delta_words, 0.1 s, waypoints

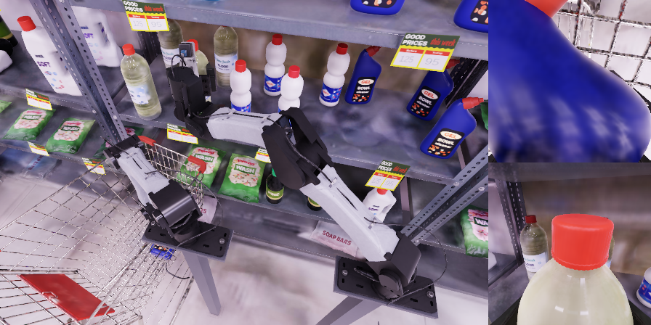R -139 471 711, 1 -2 100, 100 0 -1, 79. L -297 1090 475, 0 100 -1, 94 -1 -34, 87. Camera 672, 0 79 62, 100 0 0

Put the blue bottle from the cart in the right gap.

R down 32 away 4 tipnear 2 tipright 2 close 40 L left 9 up 46 away 4 tipaway 0 close 40
